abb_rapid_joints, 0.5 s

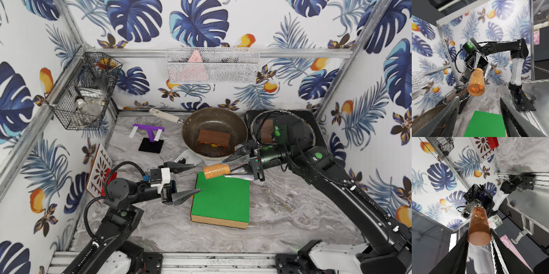R joints 34 73 77 -33 -65 95, 183 -10 384, -18 96 -20, -50 -27 -82, 34. L joints -19 42 28 36 56 -6, 162 84 361, 16 -97 20, -96 -20 -21, 65. Camera -122 54 902, 62 0 -78, 0 -100 1
T_ROB_R: MoveAbsJ [33.7,73.0,77.3,-33.4,-65.0,95.4], vmax, fine, tool0;
T_ROB_R: g_MoveTo 33.9;
T_ROB_L: MoveAbsJ [-19.2,42.1,27.8,36.0,55.6,-5.5], vmax, fine, tool0;
T_ROB_L: g_MoveTo 64.6;

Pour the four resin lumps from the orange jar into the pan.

T_ROB_R: MoveAbsJ [33.7,73.0,77.3,-33.4,-64.9,95.4], vmax, fine, tool0;
T_ROB_R: g_MoveTo 0.0;
T_ROB_L: MoveAbsJ [-30.2,51.7,34.7,33.1,44.6,0.8], vmax, fine, tool0;
T_ROB_L: g_MoveTo 64.8;
